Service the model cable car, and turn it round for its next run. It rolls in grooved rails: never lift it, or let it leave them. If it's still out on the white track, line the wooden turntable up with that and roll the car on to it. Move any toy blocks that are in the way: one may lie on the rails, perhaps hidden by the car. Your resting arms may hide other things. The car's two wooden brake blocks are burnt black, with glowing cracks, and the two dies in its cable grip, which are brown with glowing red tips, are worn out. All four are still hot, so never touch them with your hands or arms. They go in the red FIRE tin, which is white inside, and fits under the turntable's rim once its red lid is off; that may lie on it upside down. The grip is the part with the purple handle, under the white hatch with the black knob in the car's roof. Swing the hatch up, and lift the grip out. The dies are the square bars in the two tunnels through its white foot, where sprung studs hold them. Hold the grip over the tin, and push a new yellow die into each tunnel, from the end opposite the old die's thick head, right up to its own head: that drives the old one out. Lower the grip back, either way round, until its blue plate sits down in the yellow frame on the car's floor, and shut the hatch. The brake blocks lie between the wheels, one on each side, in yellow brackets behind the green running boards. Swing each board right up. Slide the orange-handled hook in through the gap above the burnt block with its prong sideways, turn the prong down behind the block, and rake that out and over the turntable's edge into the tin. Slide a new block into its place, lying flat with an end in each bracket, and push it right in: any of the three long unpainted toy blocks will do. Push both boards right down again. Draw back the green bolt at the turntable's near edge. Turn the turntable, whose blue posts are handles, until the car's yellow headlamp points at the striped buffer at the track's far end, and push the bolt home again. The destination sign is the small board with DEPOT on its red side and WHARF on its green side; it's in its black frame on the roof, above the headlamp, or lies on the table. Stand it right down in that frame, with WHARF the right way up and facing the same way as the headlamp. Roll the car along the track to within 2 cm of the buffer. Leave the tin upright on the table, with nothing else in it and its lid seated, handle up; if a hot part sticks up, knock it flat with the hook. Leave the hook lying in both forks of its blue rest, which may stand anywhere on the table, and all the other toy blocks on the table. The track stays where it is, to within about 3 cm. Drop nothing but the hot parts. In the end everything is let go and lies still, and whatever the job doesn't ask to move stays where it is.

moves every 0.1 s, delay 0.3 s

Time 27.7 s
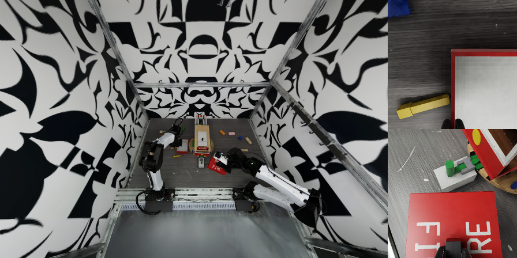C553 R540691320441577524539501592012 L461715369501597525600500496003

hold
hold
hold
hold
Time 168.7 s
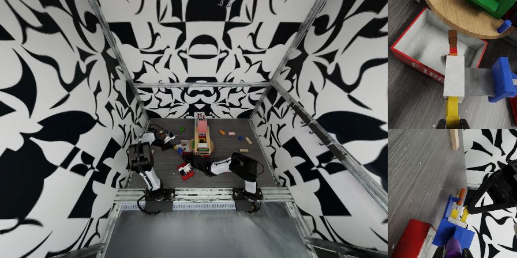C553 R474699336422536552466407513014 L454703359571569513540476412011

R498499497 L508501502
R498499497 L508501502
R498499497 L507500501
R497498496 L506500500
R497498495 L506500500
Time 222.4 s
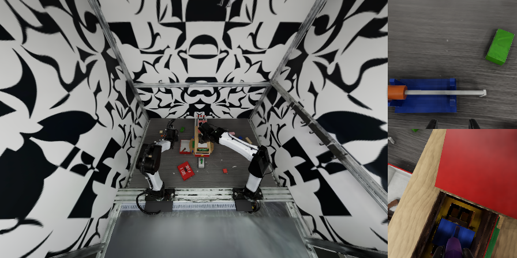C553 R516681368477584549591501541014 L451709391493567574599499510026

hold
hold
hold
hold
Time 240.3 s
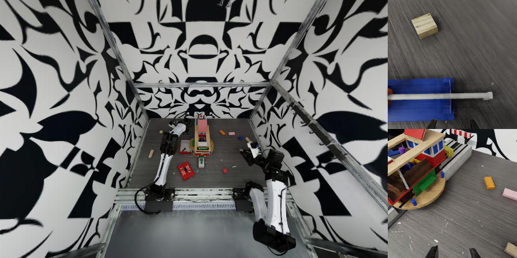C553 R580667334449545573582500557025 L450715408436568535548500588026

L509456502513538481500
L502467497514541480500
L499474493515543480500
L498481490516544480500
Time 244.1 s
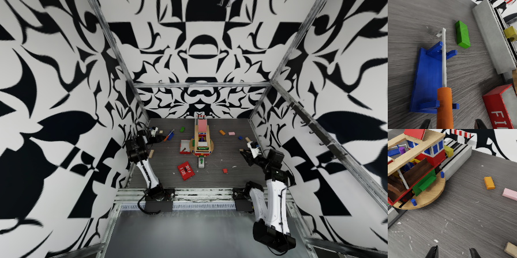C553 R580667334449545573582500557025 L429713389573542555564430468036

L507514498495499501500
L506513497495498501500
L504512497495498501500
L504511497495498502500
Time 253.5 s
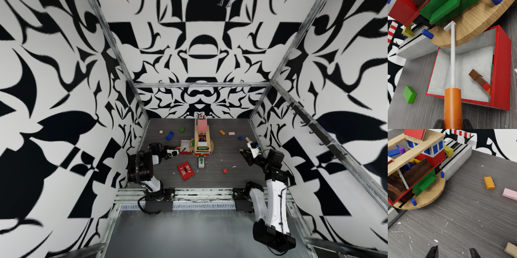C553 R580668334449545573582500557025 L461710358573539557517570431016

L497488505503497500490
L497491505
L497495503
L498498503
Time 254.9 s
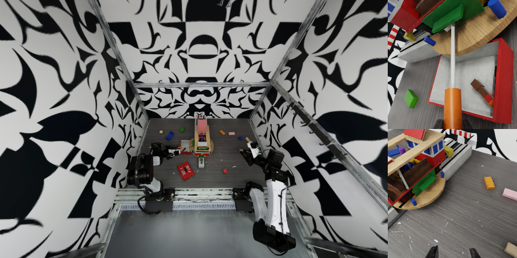C553 R580668334449545573582500557025 L464708358572538558518570431016

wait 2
L499499500499501500490
L499499498
L497497498
L496495499499501500490
L494495498498501500490
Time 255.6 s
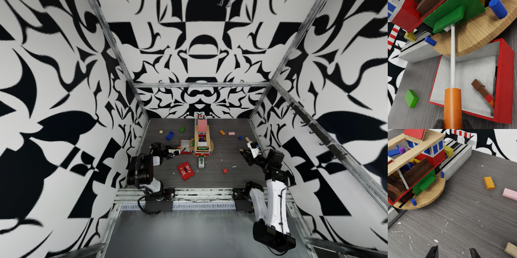C553 R580668334449545573582500557025 L463707358572538558518570431016

L495495498497501500490
L496493497497501501490
L497491497497501501490
L499487498498502503490
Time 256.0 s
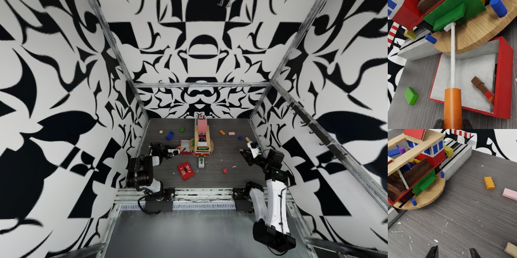C553 R580668334449545573582500557025 L462707358571540558519569430016

L502483499498502504490
L504481500499502505490
L505480500500502505490
L508483500500503504490
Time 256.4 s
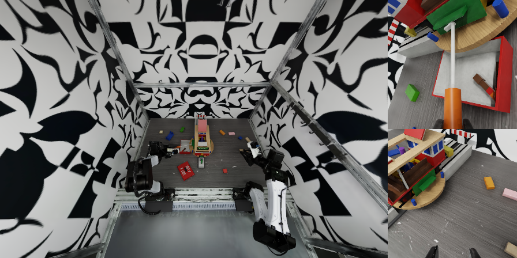C553 R580668334449545573582500557025 L461704358569543558518568429016

L509484500501503503490
L508490500501503502490
L506495499
L504498499
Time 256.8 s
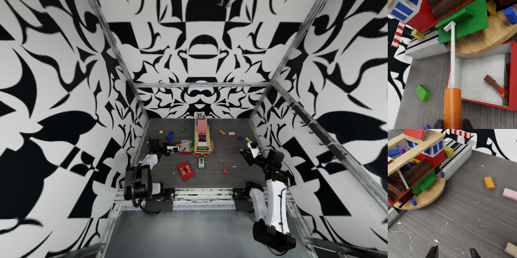C553 R580668334449545573582500557025 L461697359567545559514570430016

L504499499
L504499499
L503499499
L502500499
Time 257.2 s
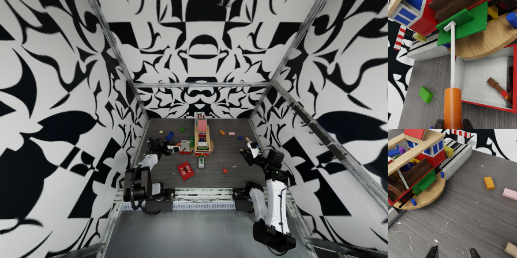C553 R580668334449545573582500557025 L462695359567545559513571430016

L502501498
L502501498
L502501498
L502501498
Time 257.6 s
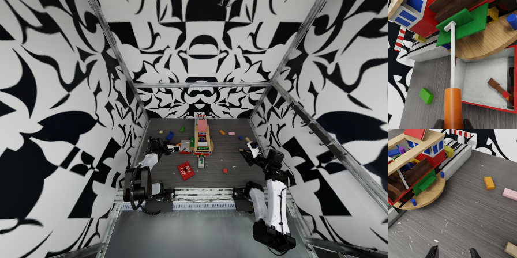C553 R580668334449545573582500557025 L462694359567546558512571430016

L502501498
L502501498
L501501498
L501501499
L501501499
L495499496500503499490
L488497494501505498490
L477494501504503497490
L469492509508500496490
L470503514508498496490
L476514514508497496490
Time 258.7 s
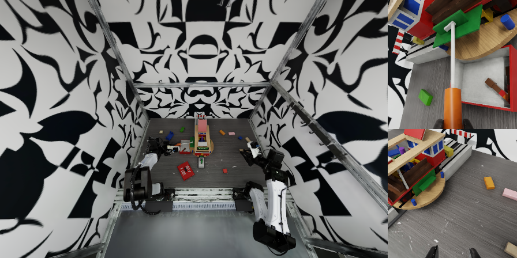C553 R580668334449545573582500557025 L462694358569545556510571430016

L487527509504497495490
L494537503501496495490
L502532499498496495490
L506521500498495496490
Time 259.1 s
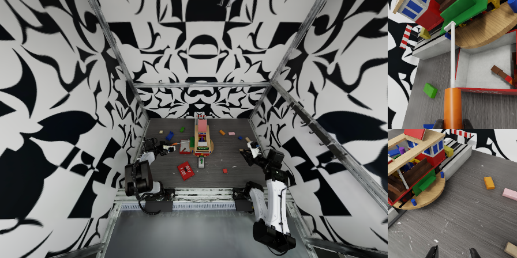C553 R580668334449545573582500557025 L455697360571540558513573433016

L512506501500497498490
L515503499499497499490
L509499499498496500490
L502494500498495500490
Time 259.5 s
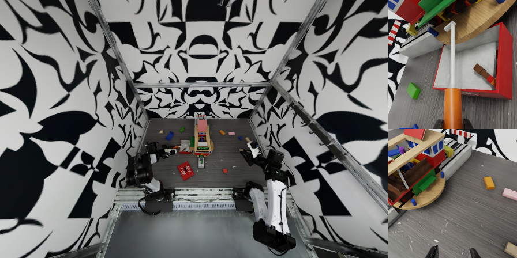C553 R580668334449545573582500557025 L458707358573539556516570430016

L495487504499494501490
L493486504499493500490
L493487505499494501490
L493485507500494501490
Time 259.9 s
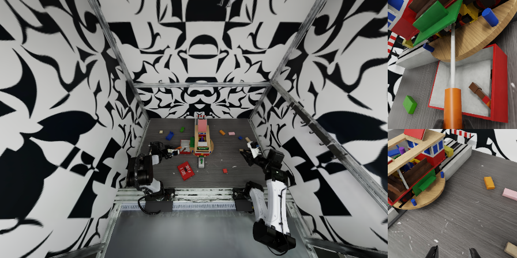C553 R580668334449545573582500557025 L464705357576538553515570430016

L492484509501494501490
L492482511503495500490
L492484511503495500490
L493486511503496499490
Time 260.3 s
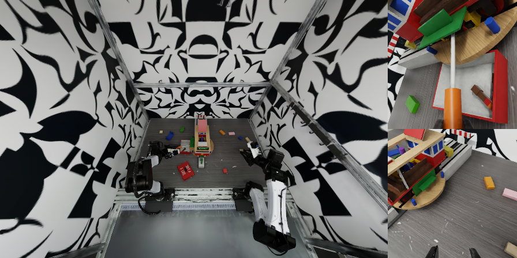C553 R580668334449545573582500557025 L464702356574539554515569429016

L493488510503496499490
L493490510503496499490
L493490510503496499490
L493490510503496499490
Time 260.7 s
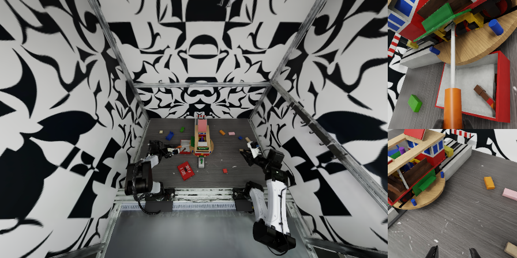C553 R580668334449545573582500557025 L464700356574540554515569429016

L494490509504497500490
L495492508504497500490
L496495505503498500490
L497498503
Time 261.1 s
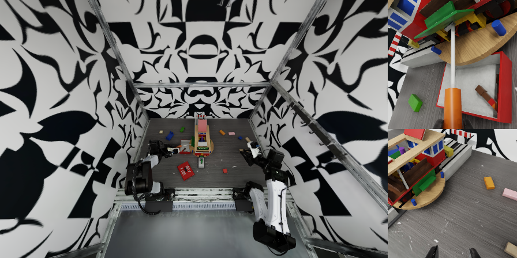C553 R580668334449545573582500557025 L464700357574539555517568429016

L497501501
L498502499
L499503499
L500503498
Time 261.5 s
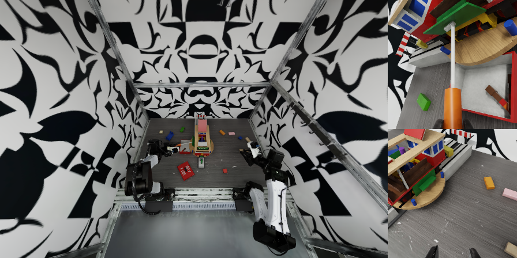C553 R580668334449545573582500557025 L463697359573537558518571432016

L500503498
L500503498
L500503498
L500503498
L500503499
L500503499
L496506502501499501490
L491509505504499501490
L494517505503499501490
L500523502
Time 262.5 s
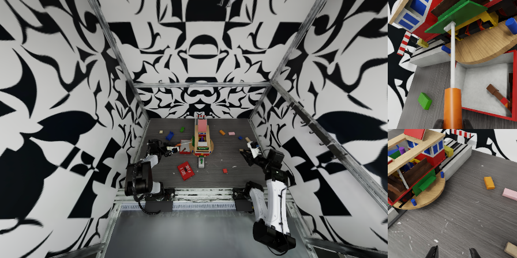C553 R580668334449545573582500557025 L462697359573537558518571432016

L508524497499501500490
L512522496
L514516496499501500490
L515513496
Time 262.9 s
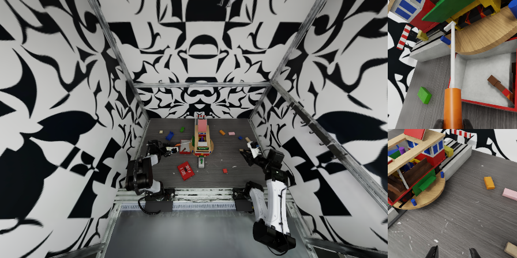C553 R580668334449545573582500557025 L460702360571537560519572433016

L511508497
L508507498498499499490
L504507498
L503507498497499499490
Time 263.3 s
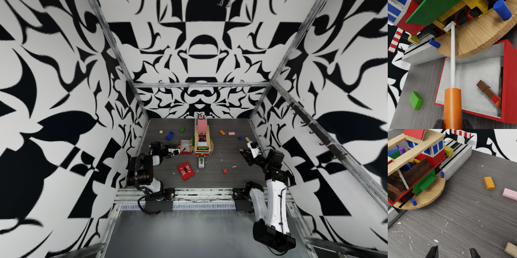C553 R580668334449545573582500557025 L464705359572537558517572433016

L503508497
L503508497
L503508497
L502507497
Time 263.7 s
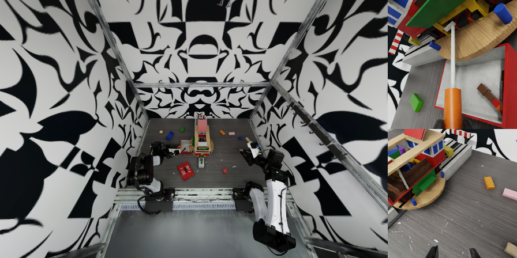C553 R580668334449545573582500557025 L465705359572537558517572433016

L501504499
hold
hold
hold
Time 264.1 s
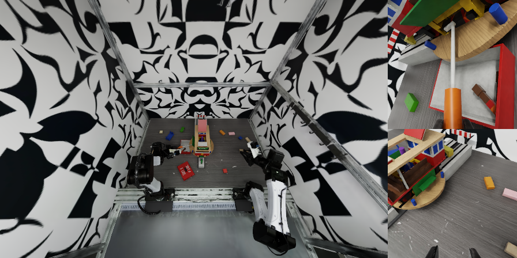C553 R580668334449545573582500557025 L465707358572538558518570431016

hold
hold
L507498503501497500490
L514497507502494500490
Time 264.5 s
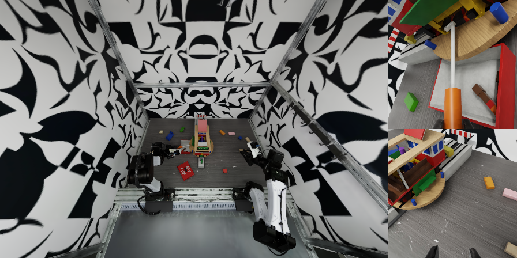C553 R580668334449545573582500557025 L465707359572538558518570431016

L524498503501496500490
L526499501501497500490
L520499500501498500490
L513499501501498500490
L504498503
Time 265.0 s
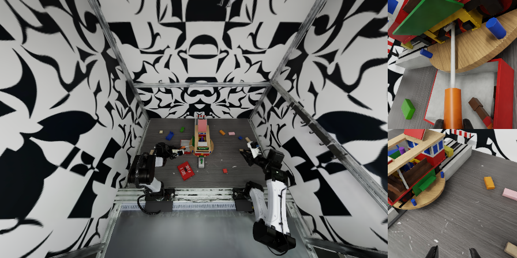C553 R580668334449545573582500557025 L472708358572538558518570431016

L500497504
L499497504
L499497503
L499497502
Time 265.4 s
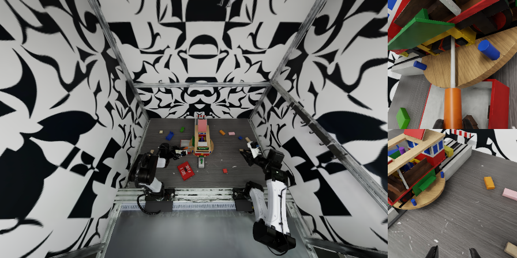C553 R580668334449545573582500557025 L477708357572538558518570431016

L500498502
L500498501
hold
hold
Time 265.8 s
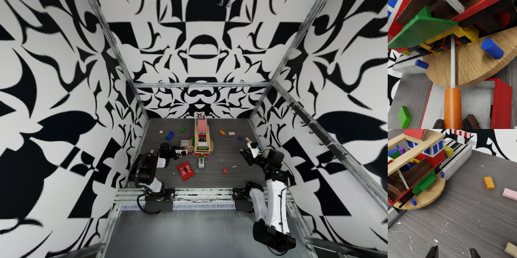C553 R580668334449545573582500557025 L477708358571538559519570431016

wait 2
L500508490480501496490
L500517481460501491490
L501511482453501489490
L500508482451501488490
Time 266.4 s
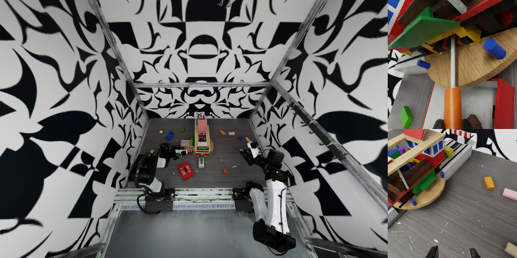C553 R580668334449545573582500557025 L477708358571539559519570431016

L500506480452501488490
L500504480452501488490
L501503481452501487490
L501500480452501487490
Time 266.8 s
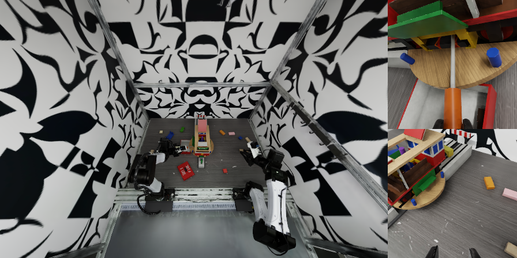C553 R580668334449545573582500557025 L477708358575550544524542412016

L501498480452501486490
L500496479452500486490
L499497489459500487490
L498498498465499489490
